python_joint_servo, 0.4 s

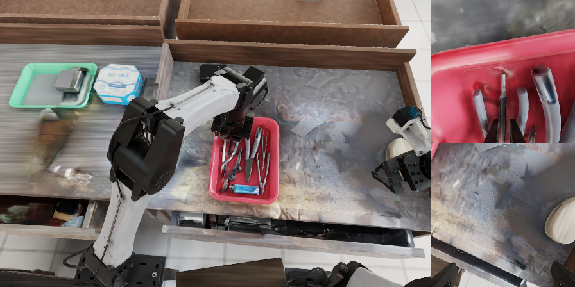R joints -34 79 69 -70 -18 -58, 251 -351 158, 32 17 -93, 44 -90 -1, 94. L joints -34 131 105 -62 0 -24, 371 1 11, 2 -1 -100, -18 -98 1, 12. Camera 10 0 704, 44 6 -90, 8 -100 -3
right.servo_j([-0.589, 1.375, 1.207, -1.217, -0.319, -1.011])
right.gripper.move(0.094)
left.servo_j([-0.591, 2.288, 1.827, -1.087, 0.002, -0.416])
left.gripper.move(0.012)

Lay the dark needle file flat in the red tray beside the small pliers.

right.gripper.move(0.095)
left.servo_j([-0.605, 2.136, 1.926, -1.246, -0.024, -0.426])
left.gripper.move(0.014)
